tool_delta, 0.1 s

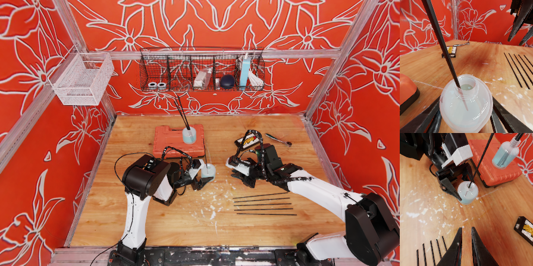R 140 758 423, -65 68 35, 31 -18 93, 16. L 32 837 475, 89 18 41, 42 -1 -91, 68. Camera 877, 0 76 65, 100 0 0

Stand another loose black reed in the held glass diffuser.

R458484490515472489501 L500500500500500500492
